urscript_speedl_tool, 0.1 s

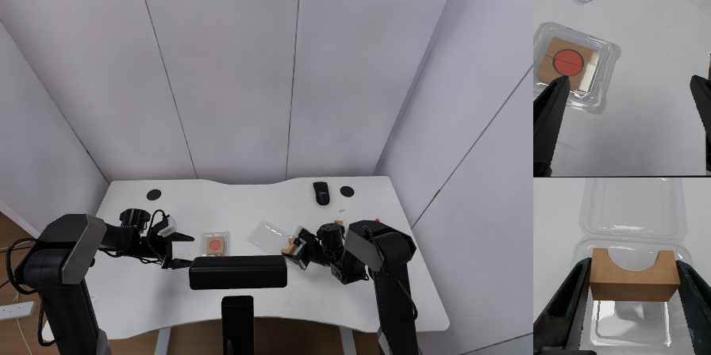R 78 835 419, -68 55 48, 56 -4 83, 60. L -227 758 369, 85 50 16, 31 -23 -92, 88. Camera 891, 0 75 66, 100 0 0

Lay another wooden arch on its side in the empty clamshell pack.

speedl(in_tool([-0.001, 0.008, -0.028, -0.05, 0.16, 0.04]), a=5) # right
rq_move(108) # right
speedl(in_tool([0.000, 0.000, 0.000, 0.00, 0.00, 0.00]), a=5) # left
rq_move(11) # left
